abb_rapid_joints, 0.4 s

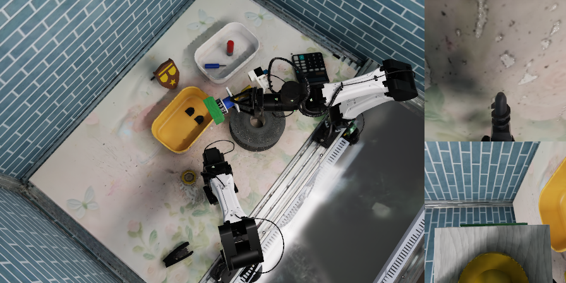R joints 42 64 31 25 7 86, 297 -64 237, 80 58 -15, -8 -14 -99, 69. L joints -37 88 51 -62 3 -10, 160 173 47, -15 6 -99, -46 -89 2, 11. Camera 72 344 1417, 17 -21 -96, -79 -62 0
T_ROB_R: MoveAbsJ [42.1,64.3,30.6,25.4,6.5,86.4], vmax, fine, tool0;
T_ROB_R: g_MoveTo 69.4;
T_ROB_L: MoveAbsJ [-36.6,88.3,51.3,-62.0,2.8,-9.7], vmax, fine, tool0;
T_ROB_L: g_MoveTo 11.2;

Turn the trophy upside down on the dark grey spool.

T_ROB_R: g_MoveTo 28.1;
T_ROB_L: MoveAbsJ [-37.0,91.6,55.4,-63.7,-2.2,12.0], vmax, fine, tool0;
T_ROB_L: g_MoveTo 0.0;
